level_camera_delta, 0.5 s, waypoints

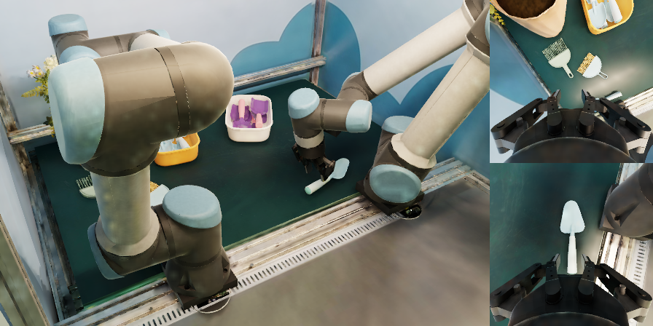R 209 765 991, 24 94 25, 71 1 -71, 46. L -372 590 897, 0 100 0, 100 0 -1, 46. Camera 830, 0 59 80, 100 0 0

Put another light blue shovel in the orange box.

R516535508500498500499 L500500500500500500501
